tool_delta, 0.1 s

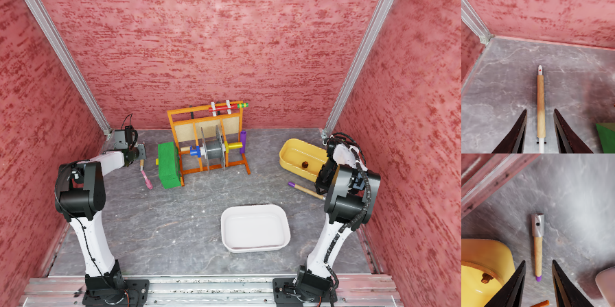R 369 819 484, 0 100 -3, -49 -3 -87, 38. L -420 815 677, -12 71 70, 98 0 18, 39. Camera 883, 0 77 63, 100 0 0

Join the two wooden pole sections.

R502500514501500500501 L484501522500497500499
